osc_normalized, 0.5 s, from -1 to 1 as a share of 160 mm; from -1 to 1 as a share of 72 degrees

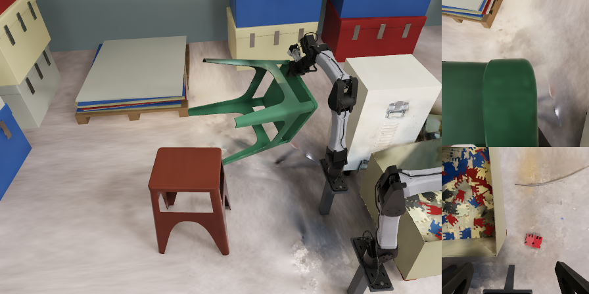R 274 -265 594, 46 1 -89, -2 -100 -2, 92. L -143 644 590, -38 53 -75, 91 37 -20, 25. Camera -546 -797 1469, 2 73 -68, 100 -7 -4

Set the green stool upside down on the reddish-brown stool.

[0.000, 0.000, 0.000, 0.000, 0.000, 0.000, -1.00, -0.010, -0.004, -0.037, -0.024, 0.033, -0.017, 1.00]
